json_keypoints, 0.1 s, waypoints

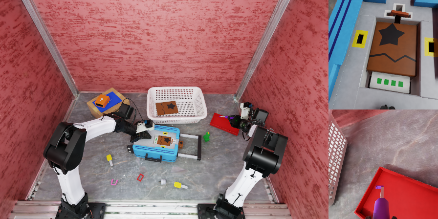R 461 -435 103, 80 30 -53, 7 -91 -42, 15. L 334 29 94, 0 -76 -65, -100 1 -1, 0. Camera -135 -45 882, 64 -1 -77, 1 -100 1
{"right": {"points": [365.6, -471.0, 165.7, 460.0, -419.5, 109.7, 462.3, -450.8, 95.4]}, "left": {"points": [333.6, 120.4, 171.3, 324.2, 29.1, 93.4, 344.2, 29.0, 93.7]}}

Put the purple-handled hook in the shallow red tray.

{"right": {"points": [368.2, -473.4, 136.1, 468.6, -423.3, 92.4, 471.9, -441.2, 84.1]}, "left": {"points": [328.7, 125.9, 151.8, 315.7, 39.6, 68.8, 335.7, 39.8, 67.9]}}
